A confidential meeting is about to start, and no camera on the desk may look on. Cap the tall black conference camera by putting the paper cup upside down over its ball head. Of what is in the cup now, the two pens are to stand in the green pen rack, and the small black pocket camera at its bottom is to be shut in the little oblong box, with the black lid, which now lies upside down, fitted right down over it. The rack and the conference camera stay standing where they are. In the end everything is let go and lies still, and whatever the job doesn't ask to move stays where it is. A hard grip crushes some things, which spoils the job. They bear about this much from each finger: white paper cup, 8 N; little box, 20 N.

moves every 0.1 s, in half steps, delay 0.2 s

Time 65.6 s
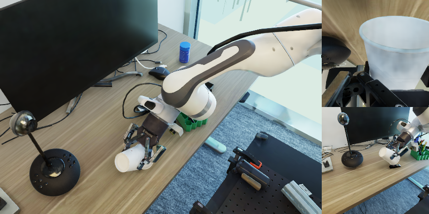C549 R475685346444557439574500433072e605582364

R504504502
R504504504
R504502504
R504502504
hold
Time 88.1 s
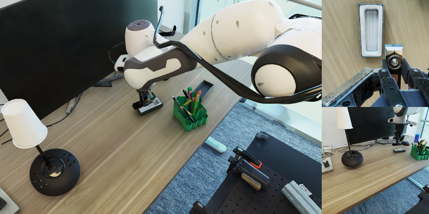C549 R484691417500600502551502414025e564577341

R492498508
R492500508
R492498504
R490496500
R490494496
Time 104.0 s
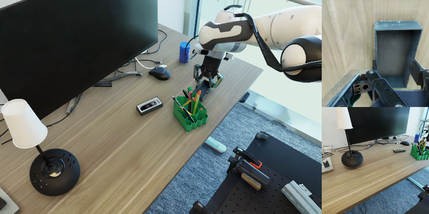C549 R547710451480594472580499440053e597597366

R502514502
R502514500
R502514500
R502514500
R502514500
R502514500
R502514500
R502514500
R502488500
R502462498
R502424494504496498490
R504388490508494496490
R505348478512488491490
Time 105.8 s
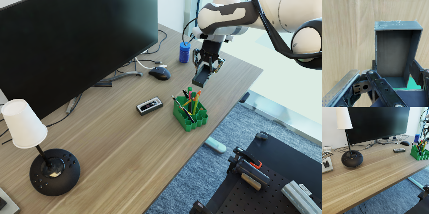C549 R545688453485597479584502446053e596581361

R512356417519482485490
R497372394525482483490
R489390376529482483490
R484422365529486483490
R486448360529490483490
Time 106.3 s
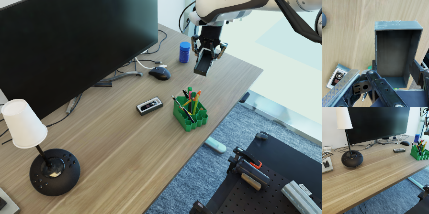C549 R543666447494599490590501457053e596562350

R490464364527494485490
R507476394520498489490
R507476398520500491490
R506476402524500491490
R497476394528498491490
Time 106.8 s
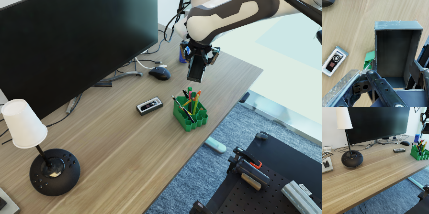C549 R533659430502600506595500467053e594547334

R500476404522500493490
R498474400522500495490
R498472400524500495490
R493474396528498493490
R502476408522500495490
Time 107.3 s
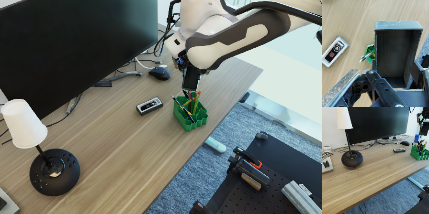C549 R527658417507598520596499473053e593541325

R498478406524500497490
R498478406526498497490
R494480400528498497490
R500482412522500499490
R496486410522500499490
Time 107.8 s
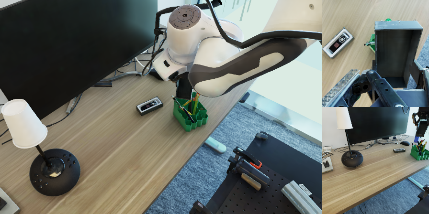C549 R520657404510593536598498478053e593537317

R494490412524498499490
R488494406528498499490
R499494422522500499490
R499500422522502497490
R497502426526502497490
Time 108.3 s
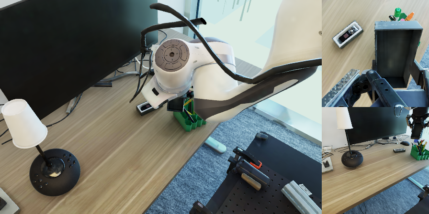C549 R512657391509586550599499484053e591536311

R490510420528500497490
R497510434522502499490
R493520436522502499490
R489526440524502499490
R481534435528500499490
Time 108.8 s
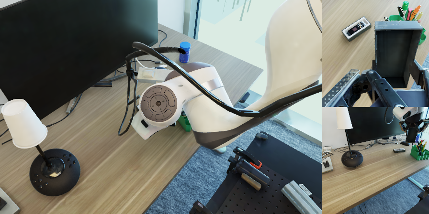C549 R505660378508578562599499488053e587536308

R486528447522502499490
R478528445522500499490e453518486
R474528449524500501490e447524484
R467530443528500501490
R476524455524500501490
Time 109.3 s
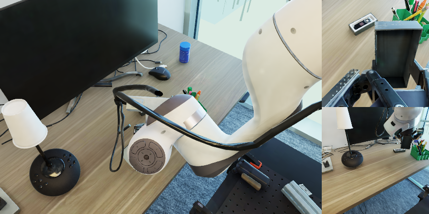C549 R499667367507569572600498491053e579540308

R474528453524500501490
R472528455526500503490
R466530449528500503490
R474524457524500503490
R470526453524500503490
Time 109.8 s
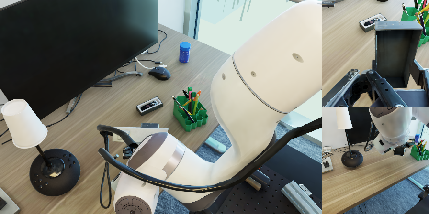C549 R491673357506558581600498495053e567547306

R468528451526498503490
R462530446528498505490
R472524457522500505490
R472534459520500505490
R472540463520500505490
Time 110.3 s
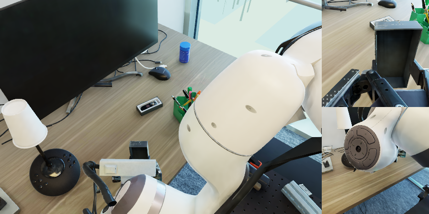C549 R483680347503545589600498498053e555557302

R479534475518500505490
R489542484514502505490
R498544494510502506490
R502540502508502506490
R504532506506502506490
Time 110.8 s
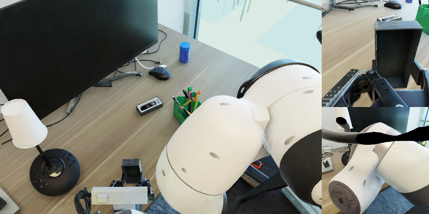C549 R477690340501537593600498500053e546569297

R506522504506504506490
R506514502504504506490
R506506502504502506490
R508496502504502506490
R510494502504502506490
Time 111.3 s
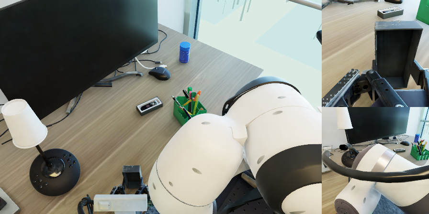C549 R477699340501536593600497500053e542577297

R510494502504502506490
R512500499504502504490
R512506499
R512506499
R512506501
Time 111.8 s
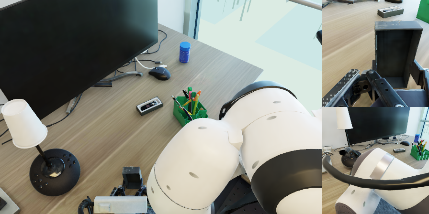C549 R477701340501535594600498500053e541579297

R512506501
R512506501
R512506501
R512506501
R512506501
R512506501
R506502500
R500500500500500500490
R502500500500500500536
R502500500500500500536
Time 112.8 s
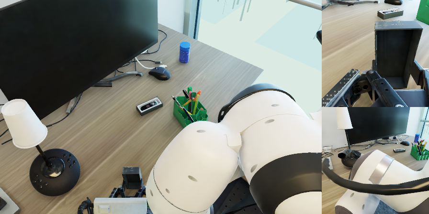C549 R477701340501533594600498500053e540580296

R504500500500500500535
R504496500500500500525
R504490500500500500516
R504486500500500500506
R504484500
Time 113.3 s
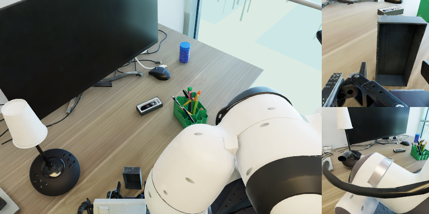C549 R477703340502533594600497499086e540582296

R506484500
R506486500
R506486500
R508490500
R510494500
R510498500
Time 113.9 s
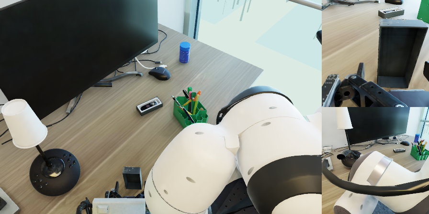C549 R476701340501533594600498499088e540581296

R506492500482500501500
R504486500466502502500
R502478504452502502500
R504468510444502502500
R506466510442502503500
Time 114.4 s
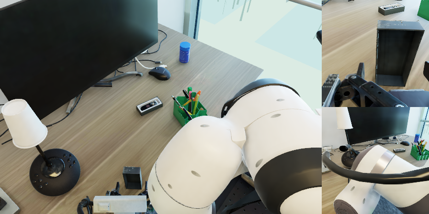C549 R476700339501540592600498500088e543576298

R508468508442502503500
R510476502442502503500
R508484498442502503500
R506490494444500502500
R504494494444500502500
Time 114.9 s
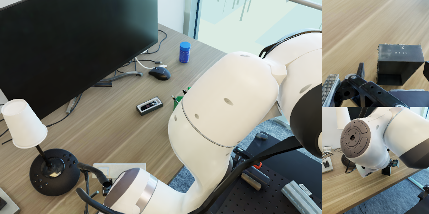C549 R476695341501569572600499499088e554562309

R502498496444500502500
R502498496444500500500
R500498498444500500500
R496496496442500503500
R494496496442500503500
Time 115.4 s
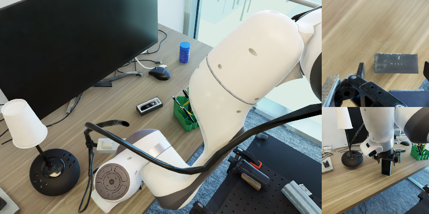C549 R477694341502590543600499499088e563556319

R492496496442500505500
R490500496442500505500
R486504497442500505500
R482508497440500505500
R476508499440500505500
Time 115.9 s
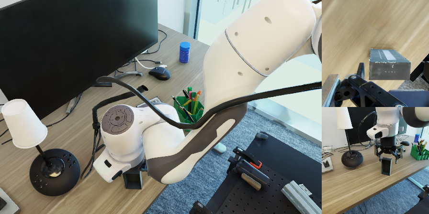C549 R479692341502599510600498499088e572556330

R474508503438500505500
R472506503438502505500
R472502505436502505500e524594587
R472500505436502505500e520602581
R470498507436502505500
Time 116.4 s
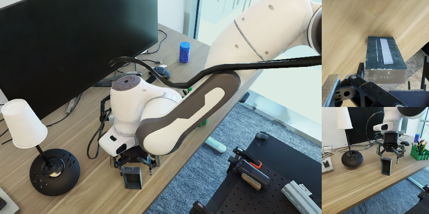C549 R480693340502597477600498500088e578564343

R470496507436502505500
R470496509436502505500
R470498509434502505500
R472500509434504507500
R472502511434504507500
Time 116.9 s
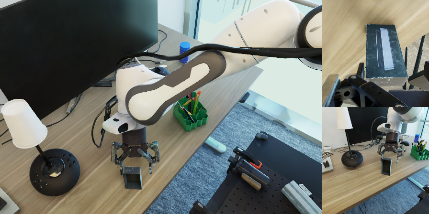C549 R480693339503584445600497501088e581578353

R474504511434506507500
R477504513434506507500
R477506513434506507500
R479508515436506505500
R477510517452506504500
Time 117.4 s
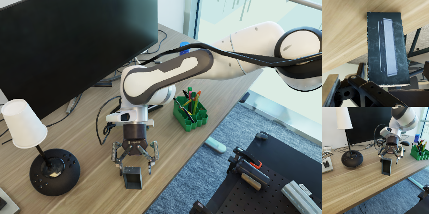C549 R480693338503559419600497501088e579596359

R479510517470506505500
R481508517482504505500
R487500519490502504500e481534489
R491496520492502502500
R495496520494502502500
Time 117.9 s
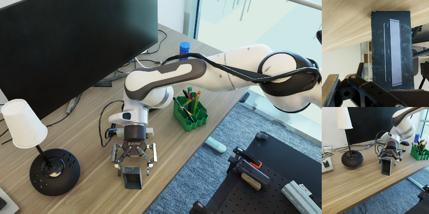C549 R478695337501540408600499500088e576612359

R497504522
R499508522
R501508516
R500504510
hold
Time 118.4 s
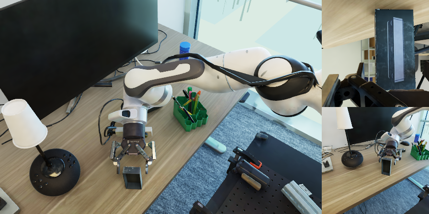C549 R477694339500537407600500500088e575614358

hold
hold
hold
hold
hold
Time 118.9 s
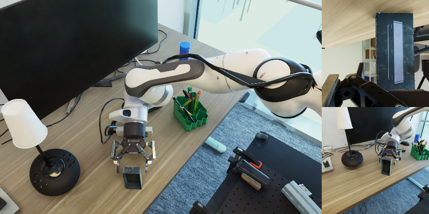C549 R477694340499537407600500499088e575615358

hold
hold
hold
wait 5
R502500496
R502500496
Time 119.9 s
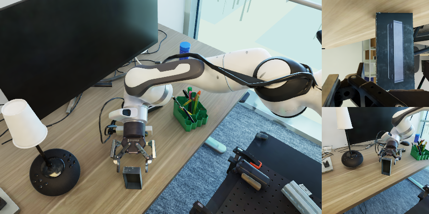C549 R477694340499537407600500499088e574614358

hold
hold
hold
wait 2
R498500502500502500460
R500500500500502500460
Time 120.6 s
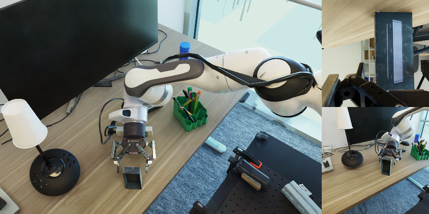C549 R477694339500537407600500500088e574614358

R498500500500500500460
R498500500500500500465
R496500500500500500475
R496500500500500500486
R496500500500500500487
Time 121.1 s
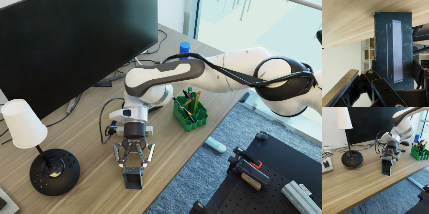C549 R477694340500537407600500500053e575614358

R496500500500500500488
R496500500500500500488
hold
hold
hold
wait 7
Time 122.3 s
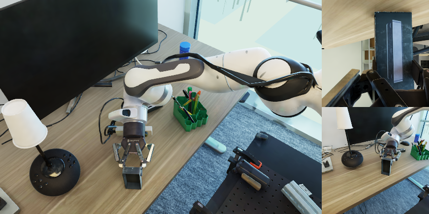C549 R477694340500538407600500500052e574614358

hold
R502480502502502500490
R502458504
R503448518512508499490
R507446532522514497490
R514456547534518496490
R524466555544522494490
R531476559548522492490
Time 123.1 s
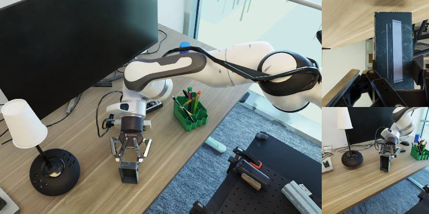C549 R474689343495543410600501495052e576609359

R539486556552522488490
R541490556551522486490
R541494556553522484490
R541496558553524482490e529372467
R541496558553524480490e518376457
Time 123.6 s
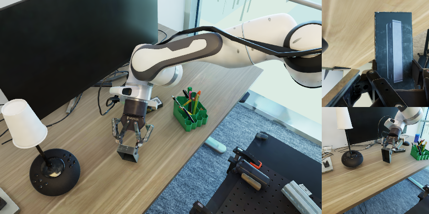C549 R473684356482565426598502478052e585591360

R541496562553524478490
R539498564553524478490
R535502565553526478490
R533506565551528478490
R531512567551530478490
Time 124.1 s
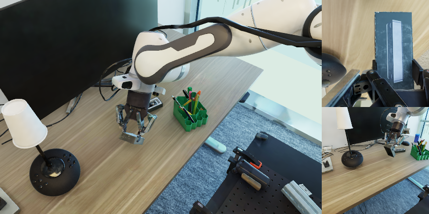C549 R474683369479584451593501462052e586575355

R529514567549530478490
R527516567547530478490
R523518567545532480490
R521518567545532480490
R521520569543532478490
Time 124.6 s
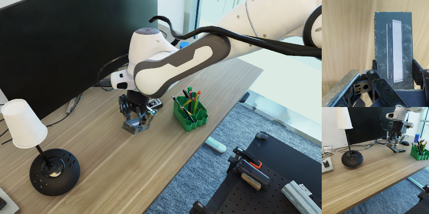C549 R476685383484597481584503445052e581567347

R519520569543532478490
R513518571541532476490
R509520574539532476490
R509522574537532474490
R509528576537532472490
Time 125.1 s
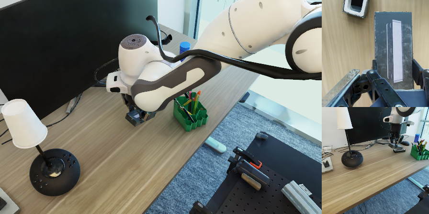C549 R478688397497600509571508431052e571567340

R507536578535532470490
R505546576533532471490
R505552576531530471490
R507564568525524475490
R509570560519520481490
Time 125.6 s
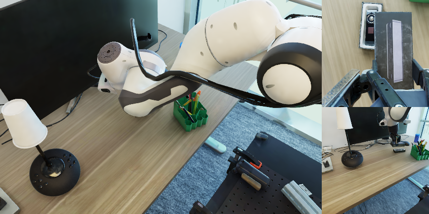C549 R480688409517594529558514420052e560574335

R508566548513514485490
R512562538510510490490
R513554529508506494490
R515548523506504494490
R517544517504502494490
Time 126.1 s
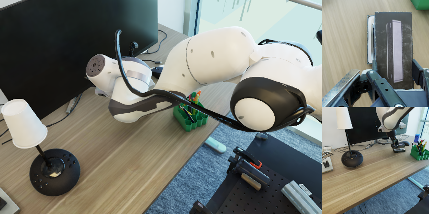C549 R480696416529589535551516416052e553587335

R517540515504502494490
R517540511504502496490
R519540511
R518540509
R516536509
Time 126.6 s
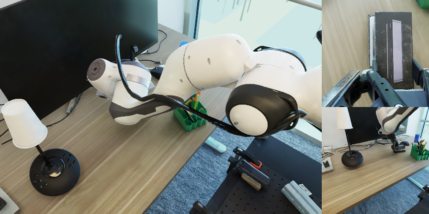C549 R480699418530588536550517415052e552592335

R512532509
R512528509
R512526509
R512526507
R512526507
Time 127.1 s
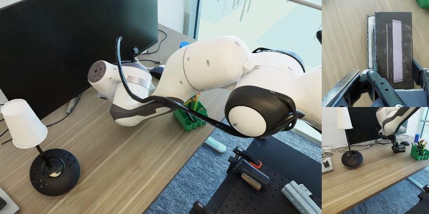C549 R481701418531588536550517415052e552593336

R510526506
R506518506
R502510506
R498502504
R498498502
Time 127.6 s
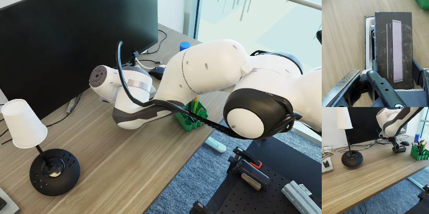C549 R483704419532587537550517415052e552595336

hold
hold
hold
R500500496
hold
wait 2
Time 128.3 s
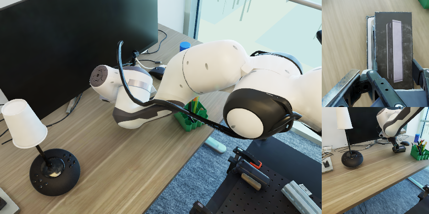C549 R482704419532587537550518415052e552595336

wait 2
R502500506
R503500514498498498490
R503500518
R501502522
R499504518496496498490
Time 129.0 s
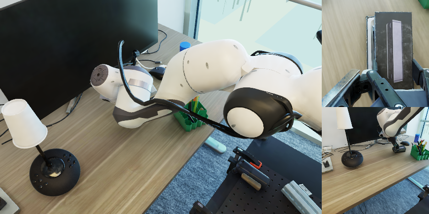C549 R483704420531588537550518415052e552595337

R499504516
R499504514
R499504512
R498504508
R498504504
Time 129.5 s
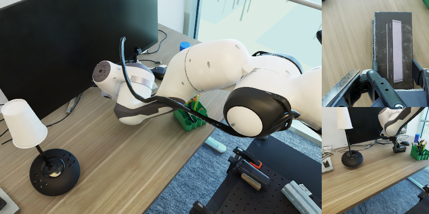C549 R483704423531588537550518415052e553597338

R498504502
hold
hold
hold
hold
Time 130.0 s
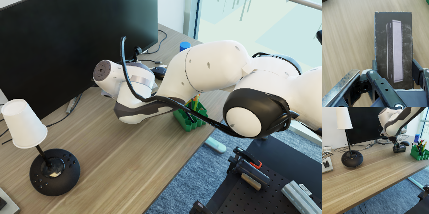C549 R483704425530588537551518416052e553598338

R500502498
R498502496
hold
hold
hold
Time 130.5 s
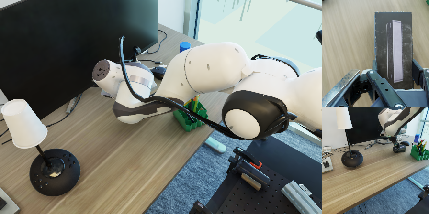C549 R483705425531588536551516416052e553599338

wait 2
R502498502
R502498506
R502500510
R503500514
R503504516
R503506518
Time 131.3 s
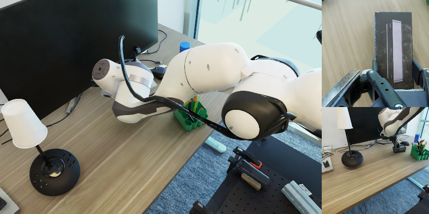C549 R483704425531588535551516416052e553600338

R505508518
R505508518
R505508516
R503508516
R503508516
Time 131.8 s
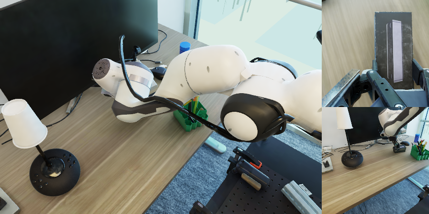C549 R483705426532588535551515416052e553602339

R501510516
R503512516496500502490
R503514514492500504490
R504516510486500505490
R504518506484500505490
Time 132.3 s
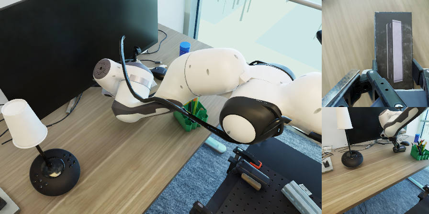C549 R483707427532588534551515415052e553605339

R504518500486500503490
R502518498488500503490
R500514498492500502490
R498510498
R498506500
